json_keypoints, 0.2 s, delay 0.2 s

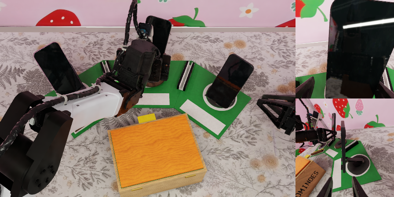R 402 -287 108, 60 78 -15, 66 -59 -46, 34. L 560 10 101, 88 -18 -44, -20 -98 1, 95. Camera 6 7 759, 53 0 -85, 0 -100 0
{"right": {"points": [329.6, -380.7, 126.5, 384.0, -270.6, 120.4, 419.4, -302.6, 95.5]}, "left": {"points": [454.3, 32.0, 154.0, 548.0, -46.2, 101.0, 571.1, 66.5, 100.2]}}

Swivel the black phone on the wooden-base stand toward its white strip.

{"right": {"points": [329.6, -380.8, 126.5, 383.9, -270.5, 120.5, 419.5, -302.7, 95.5]}, "left": {"points": [456.5, 33.7, 150.8, 552.5, -42.4, 98.7, 573.0, 71.0, 98.3]}}
